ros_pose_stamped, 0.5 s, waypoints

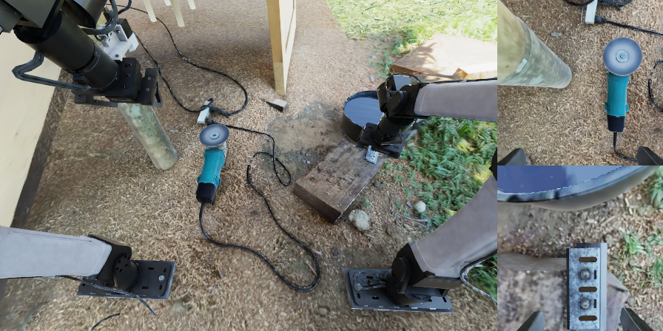R 367 -351 90, 28 -18 -94, -45 -89 4, 63. L 274 255 334, 47 0 -88, -2 -100 -1, 92. Camera -78 4 586, 61 4 -79, 4 -100 -2
right_pose: {position: {x: 0.3673, y: -0.3509, z: 0.0897}, orientation: {x: 0.960, y: -0.222, z: 0.159, w: 0.059}}
right_gripper: {position: 0.0629}
left_pose: {position: {x: 0.2744, y: 0.2551, z: 0.3336}, orientation: {x: -0.970, y: 0.009, z: -0.242, w: 0.002}}
left_gripper: {position: 0.0920}

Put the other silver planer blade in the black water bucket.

right_pose: {position: {x: 0.3712, y: -0.3548, z: 0.0713}, orientation: {x: 0.962, y: -0.220, z: 0.150, w: 0.065}}
right_gripper: {position: 0.0543}
left_pose: {position: {x: 0.2743, y: 0.2551, z: 0.3336}, orientation: {x: -0.970, y: 0.009, z: -0.242, w: 0.002}}
